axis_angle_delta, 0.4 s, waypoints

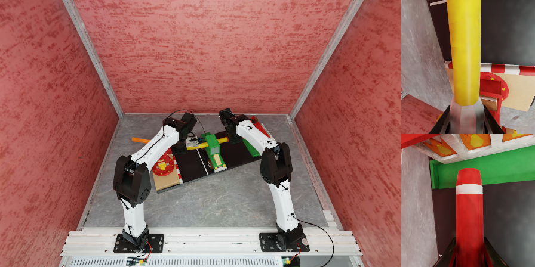R 497 -145 87, 40 -24 -88, -90 -27 -33, 28. L 381 164 149, 29 19 -94, -91 -23 -33, 35. Camera -119 58 886, 63 -1 -78, -1 -100 1

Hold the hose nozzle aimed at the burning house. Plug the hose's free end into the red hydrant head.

right position: 0.0 -0.3 -0.2; rotation: -0.55 0.53 -0.65 1.2; gripper: 0.0
left position: 0.6 -1.4 -0.6; rotation: -0.83 -0.18 -0.53 2.0; gripper: 0.0
